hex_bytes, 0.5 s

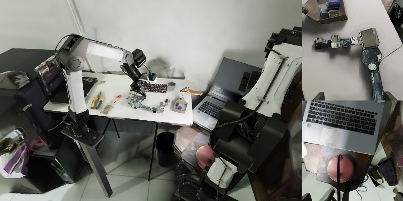R 373 351 439, 24 88 40, 87 -1 -49, 95. L -21 546 727, 55 83 -13, -47 17 -87, 65. Camera 663, 0 65 76, 100 0 0

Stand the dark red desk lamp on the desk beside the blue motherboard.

800800800800800800000A5C8F597E8569CE92C4DE
